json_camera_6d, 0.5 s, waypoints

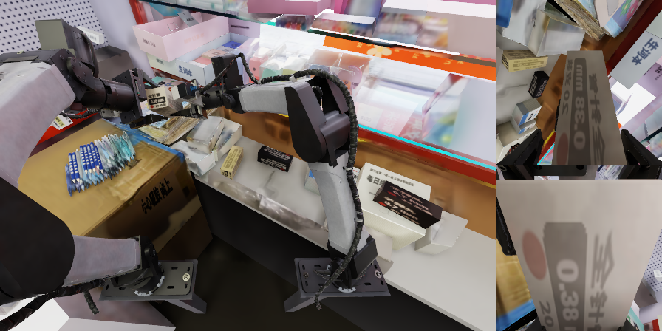R -217 -169 562, -98 19 2, -19 -98 -8, 42. L -226 -158 501, 42 -15 90, -19 -98 -8, 75. Camera 624, 1 -65 -76
{"right": {"position": [-0.217, -0.169, 0.562], "rotation": [-0.006, 0.084, -0.996, -0.191, -0.978, -0.082], "gripper": 0.042}, "left": {"position": [-0.226, -0.158, 0.501], "rotation": [-0.888, 0.140, 0.437, -0.193, -0.978, -0.079], "gripper": 0.075}}

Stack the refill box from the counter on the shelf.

{"right": {"position": [-0.217, -0.168, 0.564], "rotation": [-0.010, 0.081, -0.997, -0.192, -0.978, -0.078], "gripper": 0.029}, "left": {"position": [-0.231, -0.162, 0.508], "rotation": [-0.896, 0.146, 0.419, -0.199, -0.976, -0.086], "gripper": 0.034}}
